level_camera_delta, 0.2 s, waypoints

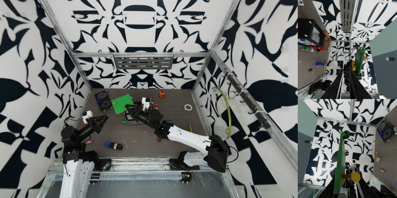R -116 526 365, -85 -7 52, 0 99 14, 30. L -250 575 329, 69 -3 72, -3 -100 -1, 17. Camera 891, 1 77 63, 100 -1 0

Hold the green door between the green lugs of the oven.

R494507502499501496470 L506458491519502501499
